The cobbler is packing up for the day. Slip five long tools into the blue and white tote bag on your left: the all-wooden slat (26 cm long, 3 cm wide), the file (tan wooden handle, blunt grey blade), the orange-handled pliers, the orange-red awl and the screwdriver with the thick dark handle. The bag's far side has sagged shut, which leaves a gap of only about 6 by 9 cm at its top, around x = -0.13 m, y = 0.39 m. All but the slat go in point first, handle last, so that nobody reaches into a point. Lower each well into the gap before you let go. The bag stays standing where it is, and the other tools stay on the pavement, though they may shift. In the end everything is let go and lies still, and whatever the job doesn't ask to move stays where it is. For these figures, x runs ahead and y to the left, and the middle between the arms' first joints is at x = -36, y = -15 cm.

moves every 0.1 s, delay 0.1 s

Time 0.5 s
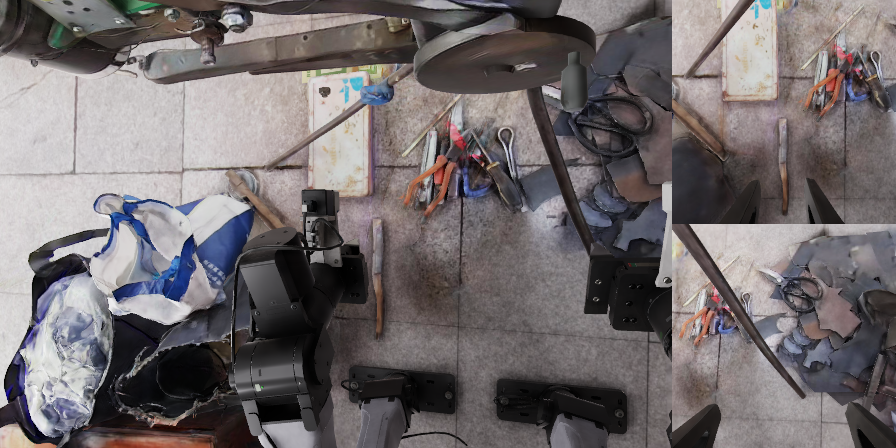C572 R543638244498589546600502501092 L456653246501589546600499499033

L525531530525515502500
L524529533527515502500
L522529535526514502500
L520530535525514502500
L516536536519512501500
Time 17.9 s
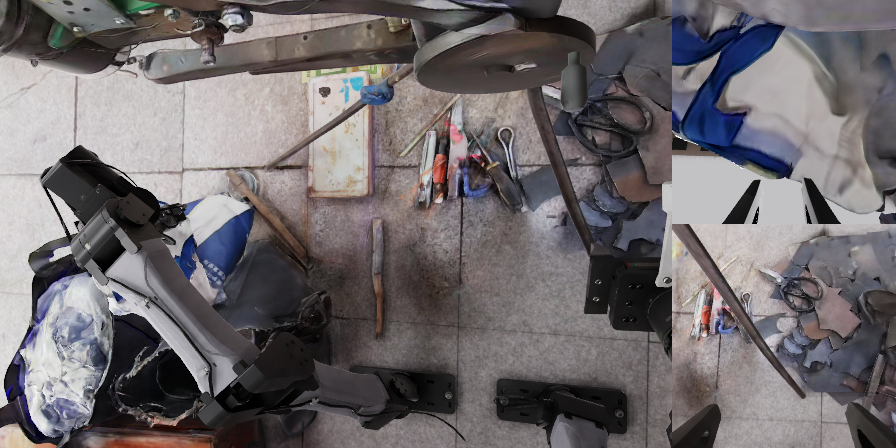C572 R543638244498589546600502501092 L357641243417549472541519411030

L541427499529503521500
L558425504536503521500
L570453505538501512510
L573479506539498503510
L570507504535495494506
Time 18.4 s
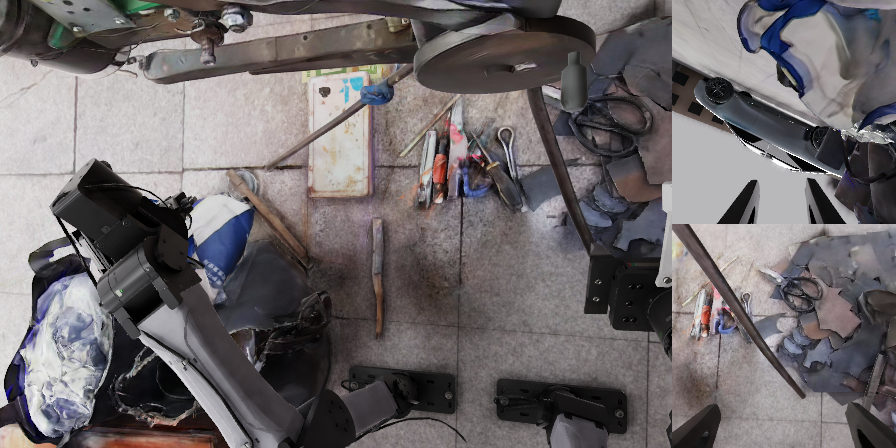C572 R543638244498589546600502501092 L379621245409540494530555422039

L570525500530494487500
L572534496527493483500
L574536493526492480500
L576535490525490478500
L577536488524488476500
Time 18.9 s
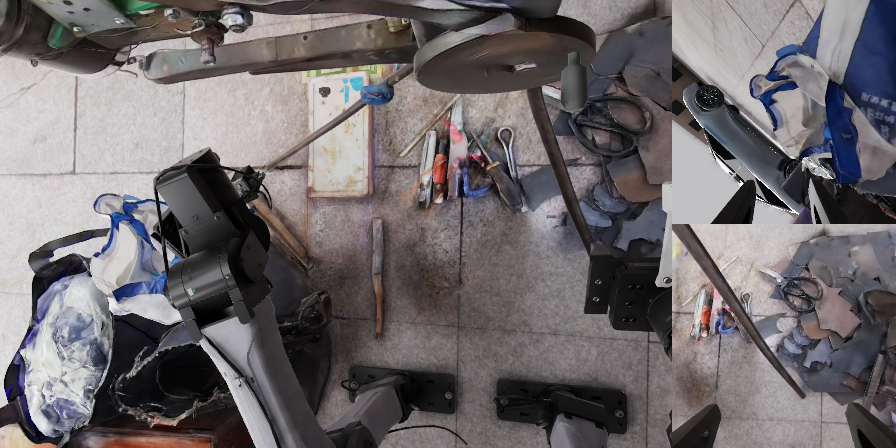C572 R543638244498589546600502501092 L406633249417556505543568441040

L578539486521485473500
L580540483519484472500
L580541477516482470500
L579542472514480469500
L576542465512478469500
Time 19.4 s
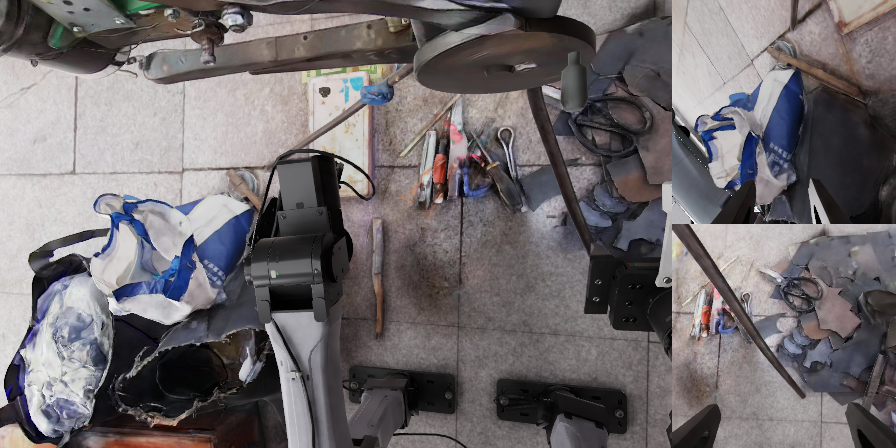C572 R543638244498589546600502501092 L435649249437577510568561459040

L573543460510477469500
L568546454508476468500
L562547450508475468500
L551552450509475468500
L544555453511476469500
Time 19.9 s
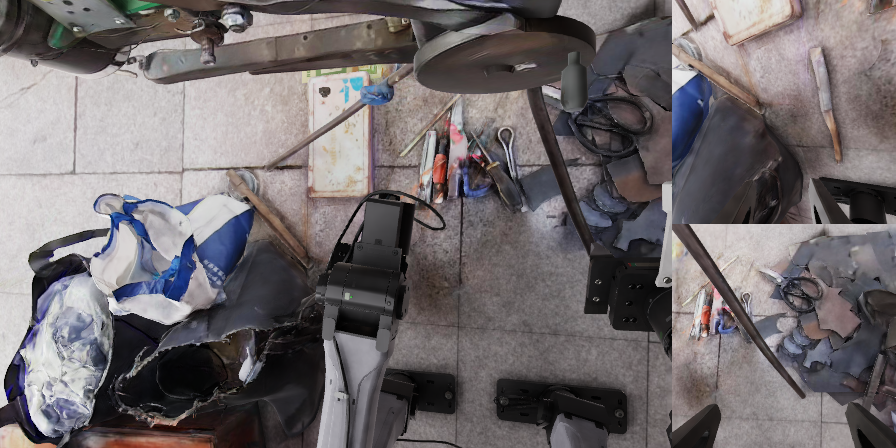C572 R543638244498589546600502501092 L458670232464593504591536480040

L528559460513479473500
L516560467514483476500
L503552479515489483500
L495543490516493488500
L498522503513498492500
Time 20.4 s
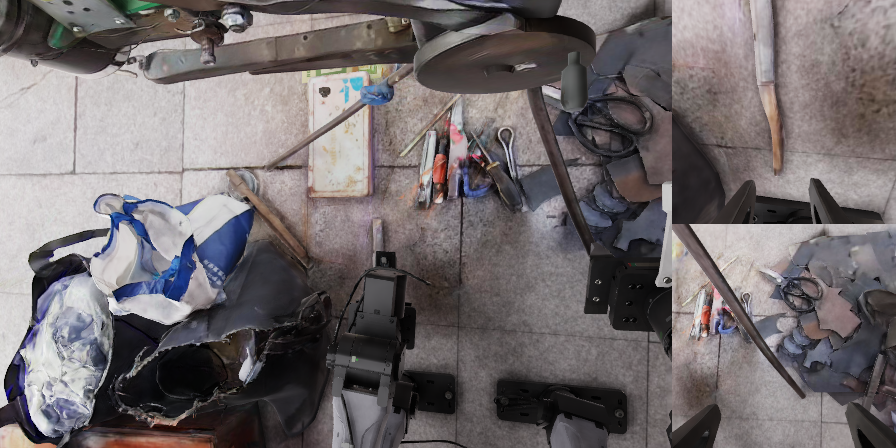C572 R543638244498589546600502501092 L459695213484598508599516502040

L503508509510501494500
L506498512507502495500
L506498506504501496500
L506499502503501496500
L506499501502501496500
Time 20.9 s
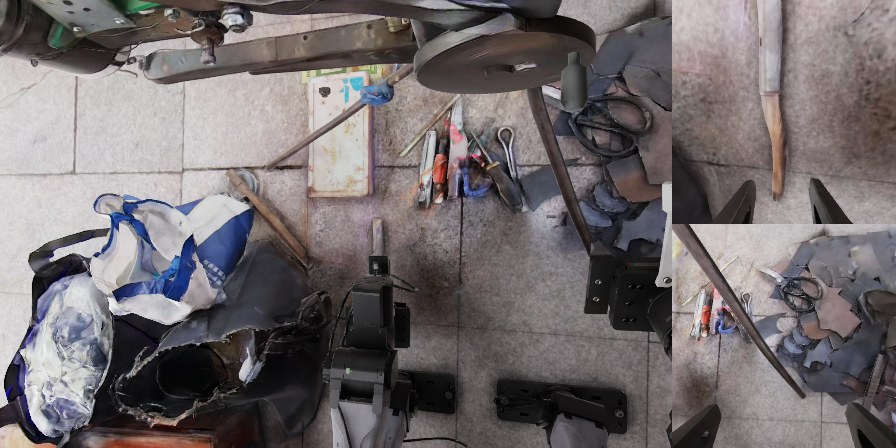C572 R543638244498589546600502501092 L458697215485598515599515503040

L506499500502501496500
L506499499501500496500
L506499499501500496500
L506499499501500496500
L506499499501500496500
L506499499501500496500
L506499499501500496500
L505499499501500497500
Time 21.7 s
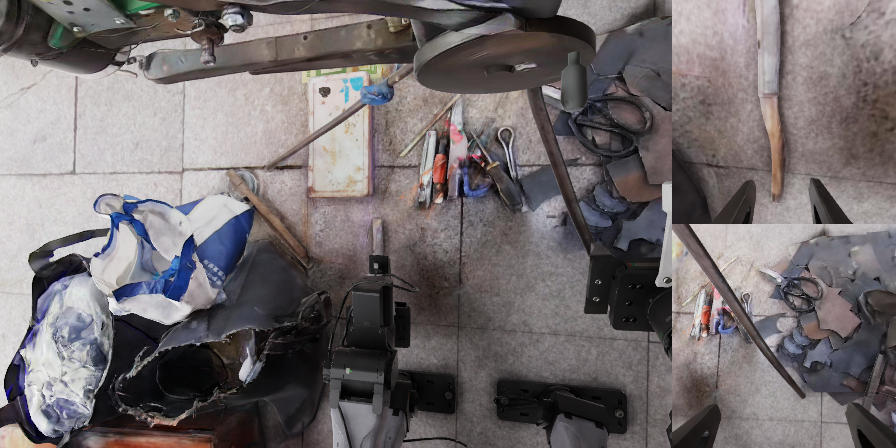C572 R543638244498589546600502501092 L458697216487598515599513502040

L503499499
L502500499
L501500498
hold
hold
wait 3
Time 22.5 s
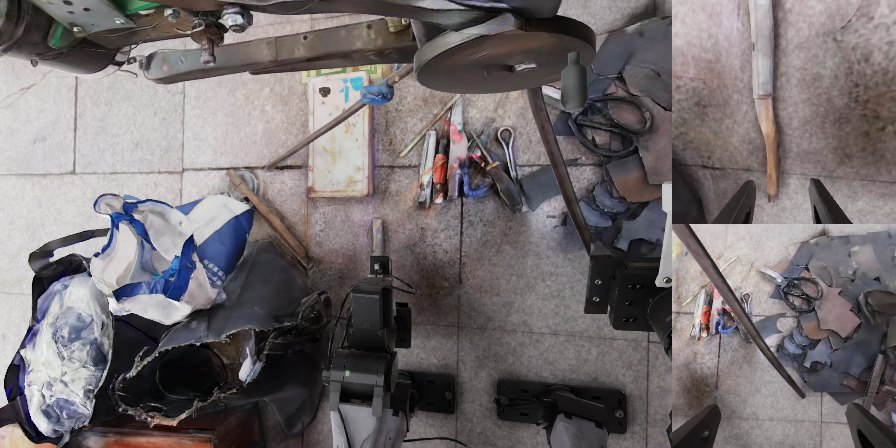C572 R543638244498589546600502501092 L459696216488598517599512502040

L500501498
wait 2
L493513495502500500500
L487526490504500500500
L487531490504500500500
L492526496504503500500
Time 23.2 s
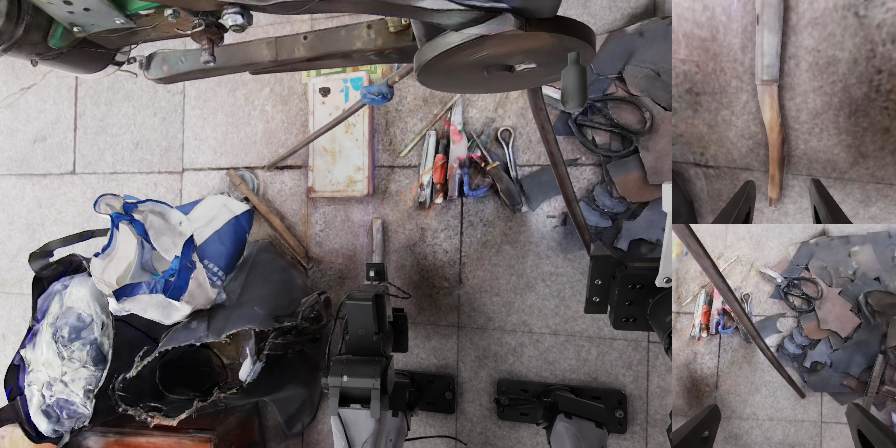C572 R543638244498589546600502501092 L456704210488598515599511506040

L496516505505504500500
L497512506505504500500
L497506508505503501500
L498503508504503501500
L499500508503502501460
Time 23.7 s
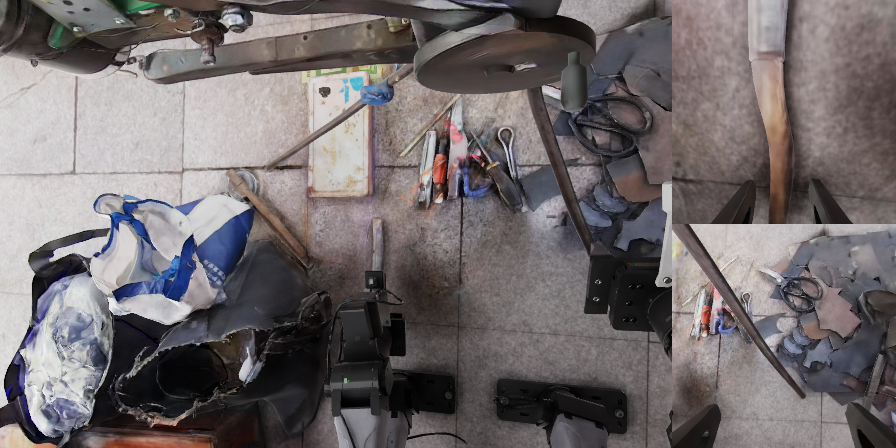C572 R543638244498589546600502501092 L455710209489598517599510504040

L499500507503502501460
L499500506502502500483
L499500505502501500484
L499500505502501500484
L501487508
